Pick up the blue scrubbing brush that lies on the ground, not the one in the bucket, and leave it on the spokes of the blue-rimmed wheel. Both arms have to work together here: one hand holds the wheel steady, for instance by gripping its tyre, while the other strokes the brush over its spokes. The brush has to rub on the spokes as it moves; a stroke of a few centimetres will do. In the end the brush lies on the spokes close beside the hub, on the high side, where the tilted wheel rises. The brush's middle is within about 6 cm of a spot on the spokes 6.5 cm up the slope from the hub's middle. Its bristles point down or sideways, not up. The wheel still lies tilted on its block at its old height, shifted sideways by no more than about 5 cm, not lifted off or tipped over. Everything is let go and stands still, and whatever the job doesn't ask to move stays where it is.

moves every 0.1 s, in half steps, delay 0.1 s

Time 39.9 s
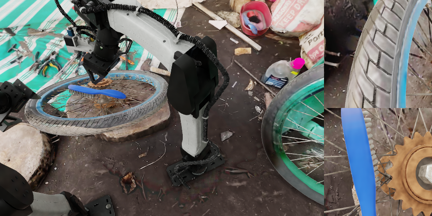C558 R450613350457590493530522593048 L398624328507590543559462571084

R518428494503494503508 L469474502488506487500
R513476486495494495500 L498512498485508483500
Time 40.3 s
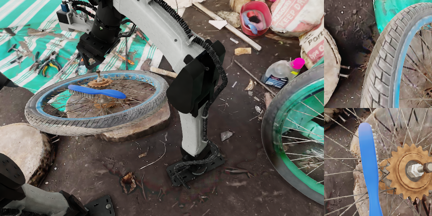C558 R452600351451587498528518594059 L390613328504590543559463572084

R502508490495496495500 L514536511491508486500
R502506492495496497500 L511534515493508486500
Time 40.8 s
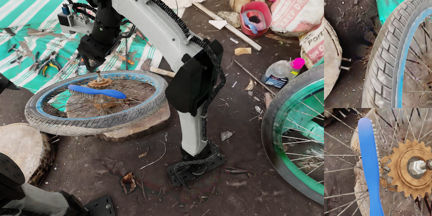C558 R452601350453588497529518594059 L391614327506591541559464572084

R502506492495496497500 L509530516495506487500
R501504494497496497500 L509530516495506487500
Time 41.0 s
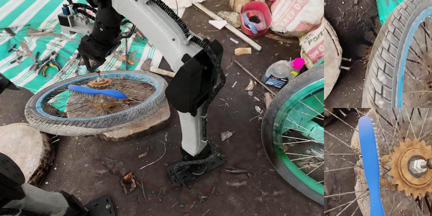C558 R452601350453588497529519594059 L391614327506591541560464572084

R499502496 L509530516495506487500
R497496495 L509530516495506487500
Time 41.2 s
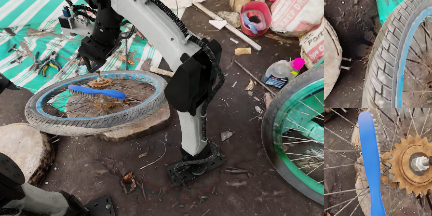C558 R453602350455589495528519594059 L391614326506591541560464572084

R497494497 L509532516495506487500
R497492497 L509526514496506489500
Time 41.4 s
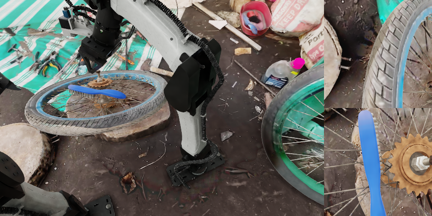C558 R453602350455589495528520594059 L391615327507591540559464572084

R497492497 L510520512498506491500
R497492497 L512518513498506491500
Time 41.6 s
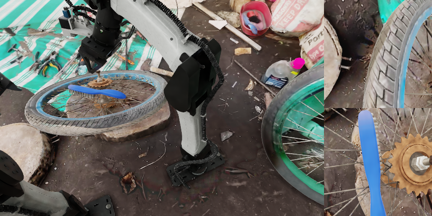C558 R453602350455589495528519594059 L390616327508591540559464572084

R497492497 L512518513498506491500
R496492499 L510518512500506492500
R496494499 L510518510498506491500
R496494499 L510518510498506491500
R497494497 L510518510498506491500
R497494497 L510518512498504491500
R497494497 L510518512498504491500
R497494497 L510518510498504491500
R497494497 L510518510498504491500
R497496497 L510518510498504491500
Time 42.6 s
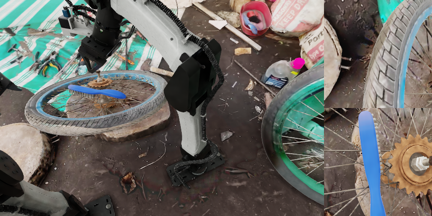C558 R453602350455589495528519594059 L390616327508591540559464572084

R497496497 L510518512498504491500
L510518510498504491500
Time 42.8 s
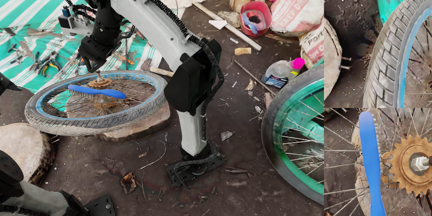C558 R453602350455589495528519594059 L391616327508591540559464572084

L508516510498504491500
L509516508499504494500
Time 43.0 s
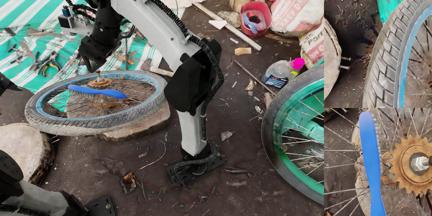C558 R453602350455589495528519594059 L391616327508591540559463572084

L509516508499504494500
L509514508499504494500
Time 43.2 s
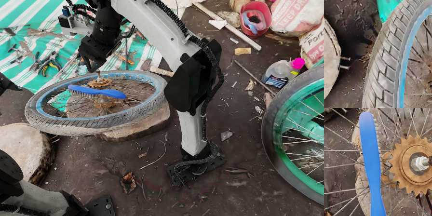C558 R453602350454589495528519594059 L391616327508591540559463572084

L509516508497504493500
L509516506497504493500
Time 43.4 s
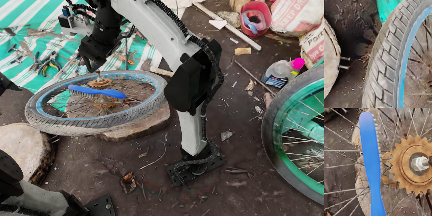C558 R453602350454589495528519594059 L391616327509591540559463572084

done
